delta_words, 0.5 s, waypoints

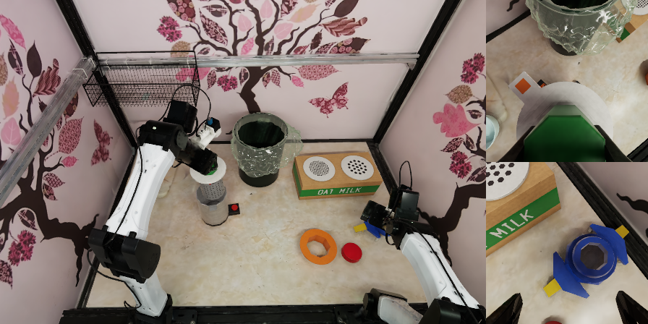R 455 774 413, 28 77 57, 86 6 -50, 91. L -114 595 504, 31 86 40, 81 -2 -59, 56. Camera 905, -1 76 65, 100 1 0

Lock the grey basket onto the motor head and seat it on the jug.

R right 22 down 2 near 5 tipnear 3 cw 6 tipright 1 open 1 L right 1 up 1 away 1 tipaway 0 close 41
